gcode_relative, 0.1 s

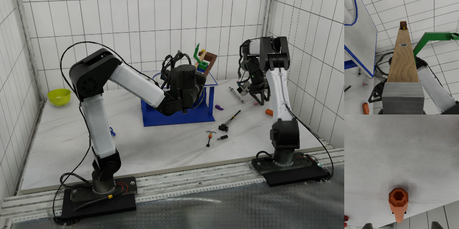R 366 -419 58, -37 -26 -89, 58 -81 0, 51. L 220 -56 263, 87 -49 0, -13 -22 97, 24. Camera -759 259 685, 85 -19 -49, -22 -98 0

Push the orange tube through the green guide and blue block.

T1 G91 G1 X-0.8 Y-0.9 Z-2.3 A0.1 B-0.1 C0.2 S35.7
T2 G91 G1 X0.0 Y0.0 Z0.0 A0.0 B0.0 C0.0 S0.0
